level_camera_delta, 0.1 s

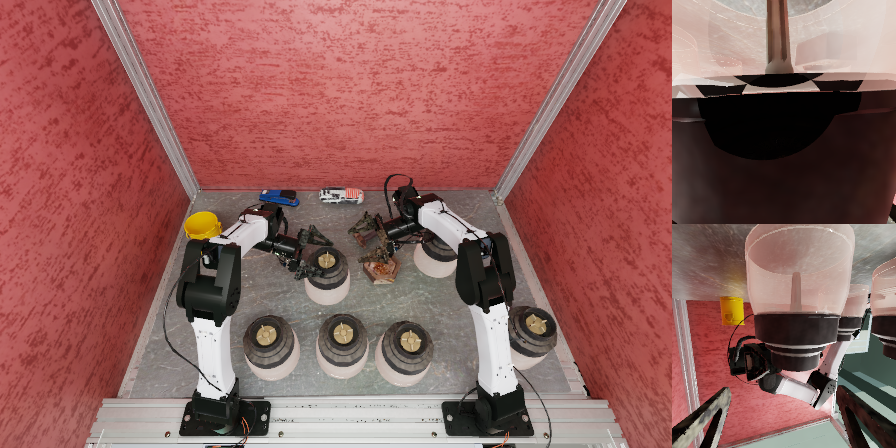R 66 731 510, -92 29 -25, 26 1 -97, 94. L -19 735 469, 95 26 -16, 18 -3 98, 94. Camera 882, 1 78 62, 100 -1 0

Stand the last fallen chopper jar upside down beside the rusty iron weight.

R500500500500500500499 L493494499498497503501
